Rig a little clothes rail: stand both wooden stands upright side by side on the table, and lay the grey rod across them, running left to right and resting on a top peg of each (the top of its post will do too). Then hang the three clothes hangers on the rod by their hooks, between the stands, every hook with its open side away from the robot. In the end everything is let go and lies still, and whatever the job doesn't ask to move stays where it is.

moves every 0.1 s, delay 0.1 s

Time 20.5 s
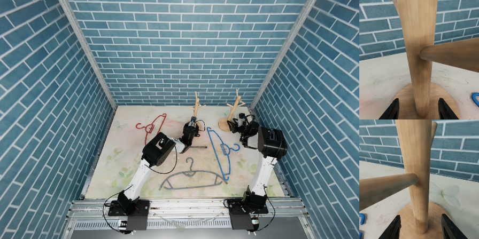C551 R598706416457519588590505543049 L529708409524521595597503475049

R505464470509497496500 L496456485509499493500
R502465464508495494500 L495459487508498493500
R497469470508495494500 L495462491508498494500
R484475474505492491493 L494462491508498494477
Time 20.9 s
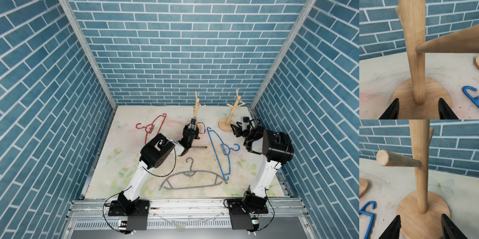C551 R601702405457519588590503543049 L528705404525520595597502474049

R472483475501489489493 L493462489507498494477
R468488475499489488495 L493463488507498494486
R462489476498488487500 L493460488507498493500
R457494478496487486500 L493460487507499492500
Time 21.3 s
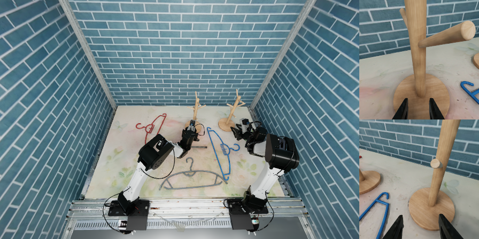C551 R596699398453524585587495549042 L527704400525520595597502474026

R459498479494488487500 L492462488507499492500
R460500480493489486500 L489460486506499492500
R461502479492490485500 L488458484506499491500
R465502481493492486500 L487458484505499491500
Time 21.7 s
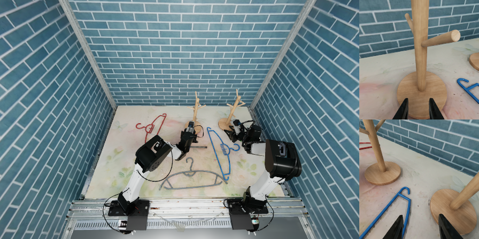C551 R582699391446535576578488561042 L524702395525520595597501474026

R465500482493491486500 L484454480505499490500
R466499485494492486500 L479454475504499489500
R467496487494492486500 L478456473503499489500
R467492489496492486500 L477455472503499488500
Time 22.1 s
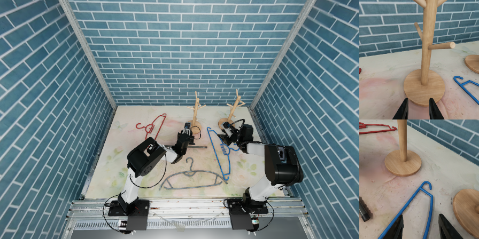C551 R570702385443549566569486571042 L519696388526519595597496474026

R468491490496492486500 L476457472502500488500
R468491489496492486500 L473462470500500489500
R467491489495491486500 L472463470499501489500
R468491488495492486500 L472465469499501489500
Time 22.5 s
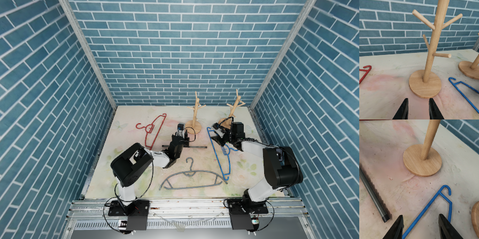C551 R558703381444561555559483579042 L511686379527518595596487475026

R469490488495492487500 L472468469498501490500
R469492487495492487500 L472471469498501490500
R470495487494492486500 L472473469498502490500
R470498487493491486500 L471476469498502491500
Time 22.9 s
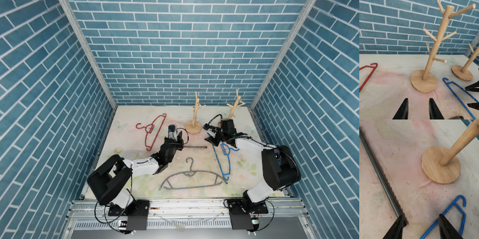C551 R547701377446571546548481586042 L503677369530517594594477474026

R470502487492491486500 L471478469497502491500
R471503485492491486500 L471479468497502491500
R471502485492491486500 L470481469497502492500
R467502484491490485500 L469484469497501492500
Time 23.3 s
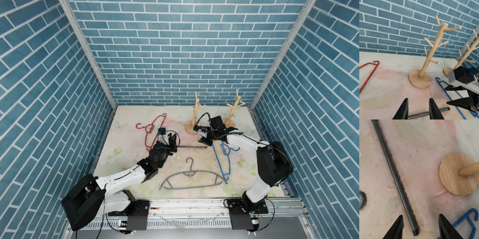C551 R536701373452580534535482592042 L495669359534514593590467472026

R464502485490489484500 L469486470496501493500
R473502487492491486500 L477493477496501495500
R477504488491490486500 L480497481496501496500
R482505489490490486500 L484502485496501498500
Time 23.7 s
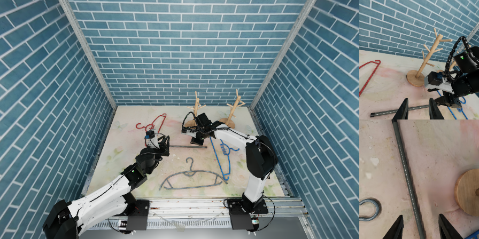C551 R523702370459589522522486597042 L487661350537512592586458471026

R484503493491491488500 L486502487497500499500
R488505494490490489500 L490499492
R493507493490490491500 L494500496
R494506496491490492500 L496500498
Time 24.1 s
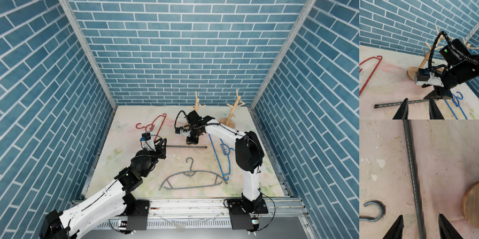C551 R517704371468594512512492599042 L484662346537515592586456472026

R497507493493492494500 L497498499
R498506491494494496500 L497496499
R498506491495496498500 L497495499
R496505493497497499500 L497495499
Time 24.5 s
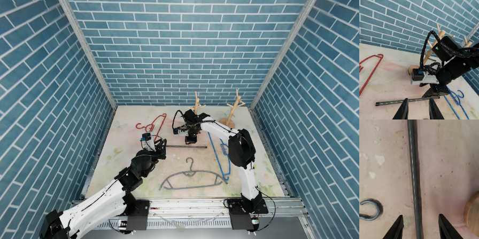C551 R516708372473596505506497600042 L484663346537516591586457473026

R494504496497497500500 L497496499
R493503496498497501500 L498497500
R493501496498497501500 L499498501
R494499496498497501500 L499498501
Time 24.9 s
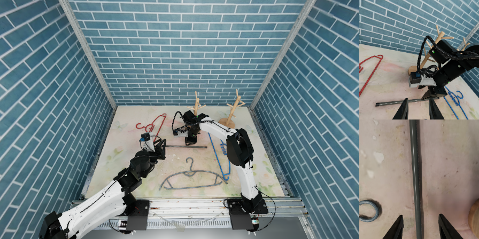C551 R517711372474597502505499600042 L483662346537515592586456473026

R494497496499498502500 L500498501
R494496496
R494496495
R494496495
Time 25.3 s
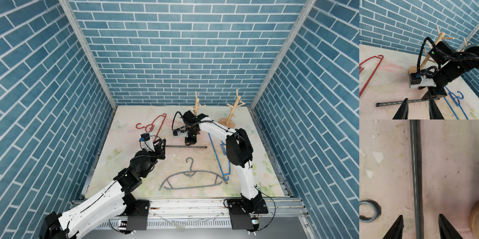C551 R516711372475597502504499600042 L483662346537515592586456473026

R495496496
R496496496
R497496498
R499497499
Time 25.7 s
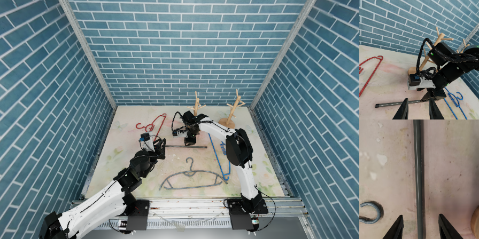C551 R515711371473596501503500600042 L483661346537514592585456473026

R500497500
R500497500
R500497501
R500497501
R500497501
R500498501
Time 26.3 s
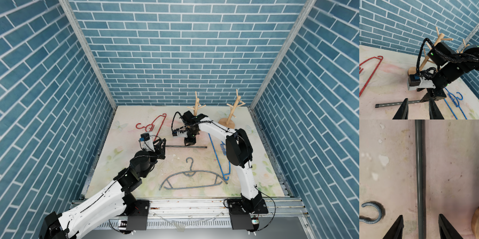C551 R515710370473596501503500600042 L483661346537514592585456473026

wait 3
R499509500
R498519500
R497527500
R496533500
R496532500
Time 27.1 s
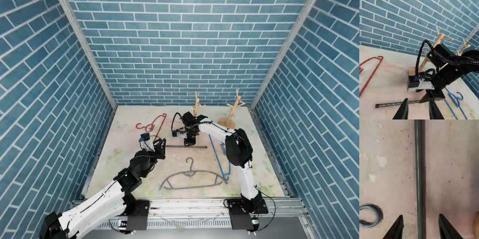C551 R515713370472596501503499600042 L483661346537514592585456473026

R497534500
R499534499
R499533499498501498500
R499532499498501498500
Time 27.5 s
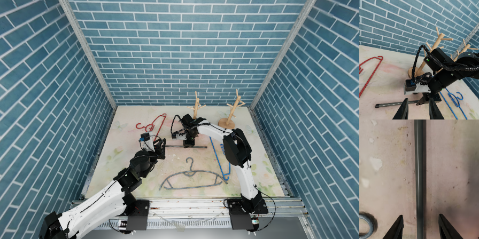C551 R513717371472596502502499600042 L483661346537514592585456473026

R500532498498501498500
R501528497498501498500
R503523497498501498500
R503520497498501498500
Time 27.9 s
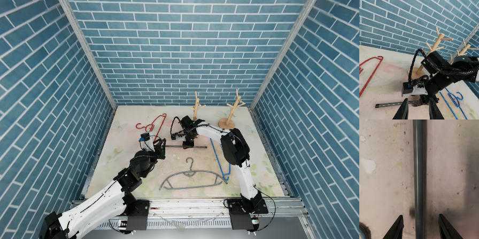C551 R513721371471596502502498600042 L483661346537514592585456473026

R503518497498501498500
R503519496497502498500
R503519496497502497500
R503517496497501497460
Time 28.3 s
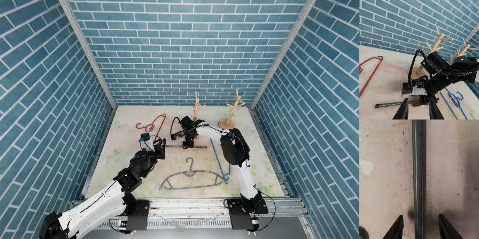C551 R512722371471596502502498600042 L483661346537514592585456473026

R503511498498501498460
R502502500500501499480
R503503500500501499490
R503503500500501499490
